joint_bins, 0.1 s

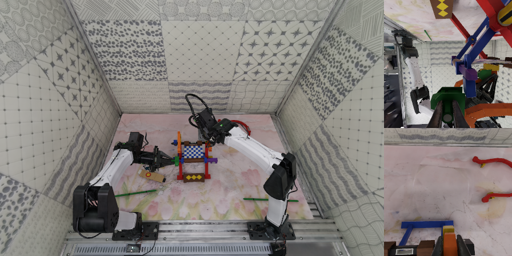R joints 44 110 108 -56 26 34, 396 -26 219, 64 2 -77, 3 -100 1, 18. L joints -2 80 57 -56 70 -100, 242 145 206, 4 -94 -33, 100 3 3, 14. Camera -118 57 881, 64 -1 -77, 0 -100 0

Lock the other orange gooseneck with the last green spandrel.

128 128 128 128 128 128 0 128 130 129 130 129 127 0
